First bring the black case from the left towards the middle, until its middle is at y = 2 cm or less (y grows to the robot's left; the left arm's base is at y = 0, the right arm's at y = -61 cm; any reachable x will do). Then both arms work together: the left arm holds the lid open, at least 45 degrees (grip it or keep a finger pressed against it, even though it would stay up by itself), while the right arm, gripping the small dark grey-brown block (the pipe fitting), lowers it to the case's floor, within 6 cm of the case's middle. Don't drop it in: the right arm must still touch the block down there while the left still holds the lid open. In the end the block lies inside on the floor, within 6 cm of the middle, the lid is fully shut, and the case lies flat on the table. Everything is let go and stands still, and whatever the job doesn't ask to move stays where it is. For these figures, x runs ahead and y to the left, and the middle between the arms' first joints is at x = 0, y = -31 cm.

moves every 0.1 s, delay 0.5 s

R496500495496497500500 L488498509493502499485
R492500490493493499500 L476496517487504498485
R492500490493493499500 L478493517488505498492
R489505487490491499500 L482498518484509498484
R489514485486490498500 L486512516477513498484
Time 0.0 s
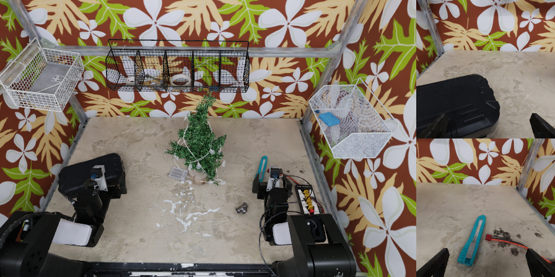C551 R563697365516523596599490486092 L408693363493518598600502506091

R491513487487492498500 L487512514479511498491
R490511487487491498500 L484511515480511498485
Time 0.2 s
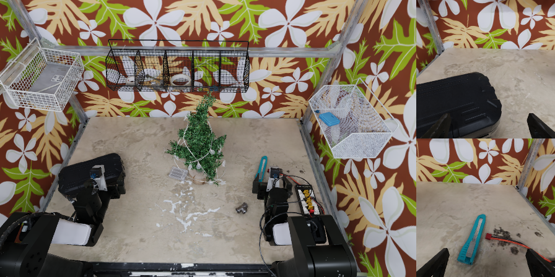C551 R562695364514524596599490488092 L403693365491522597600501508077

R489512486486490498500 L484519515477512497485
R490507489488491498500 L486519513479511497492
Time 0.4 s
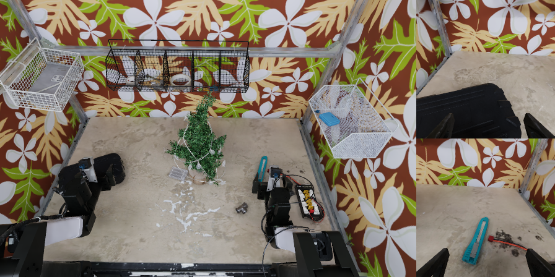C551 R560693362511525596599490492092 L398689369492525597600500508069

R489503490490491498500 L481515515480510497487
R488504489489490498500 L482516515480511497487
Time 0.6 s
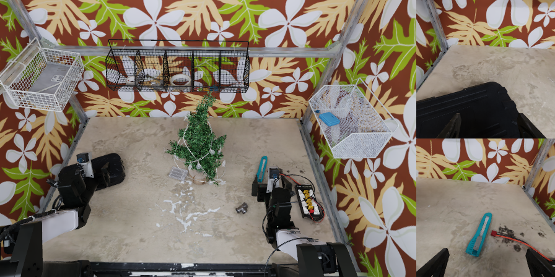C551 R559693360507529596599489496092 L392688373494533594600500506061

R489503489490491499500 L482515515482511497493
R489501489490490499500 L479517514482510497487
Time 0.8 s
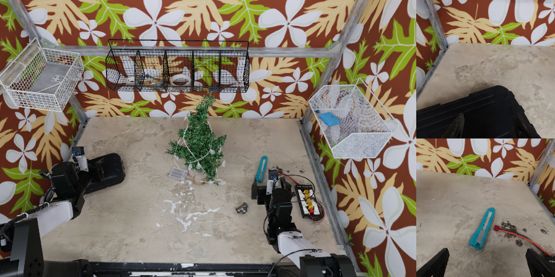C551 R558696358503535593599489501092 L390690375499542591600499502047

R489501489489490499500 L479518512481511496487
R490501489490490498500 L480517514482510496493
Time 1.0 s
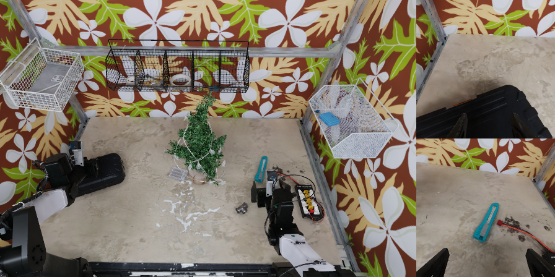C551 R557696356500539592599488505092 L385690379501550587600498500040

R489500489490490498500 L478517514482510496488
R489501488490490498500 L478519512481510496488
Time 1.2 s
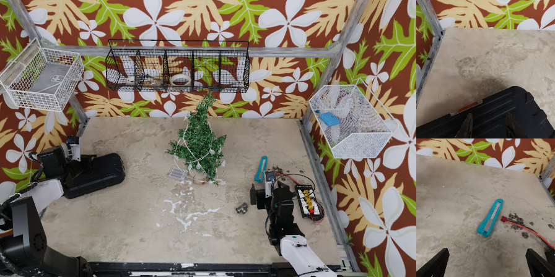C551 R555697354495544590599488511092 L379692384505559581600496497031

R490500489490490499500 L480518511481510495494
R489500488490489499500 L491528501479510495500
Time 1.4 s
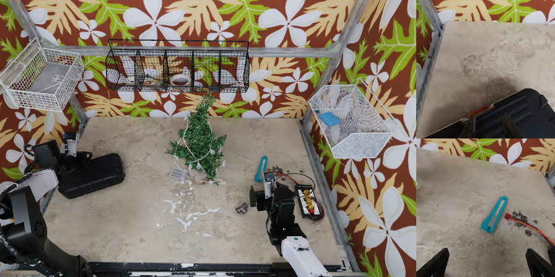C551 R554697353493547588598488514092 L376694386508564577600495494022

R488500486489488499500 L503537490477510494500
R486501484488487499500 L511547485475510493500
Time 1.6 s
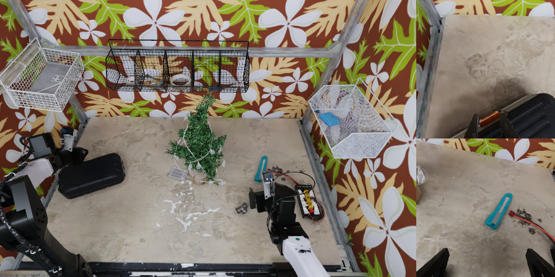C551 R552697351489551585597488519092 L370695390510569572600494492016

R485502482488486499500 L510552484475510493500
R489501485491489499500 L509540486481508495500
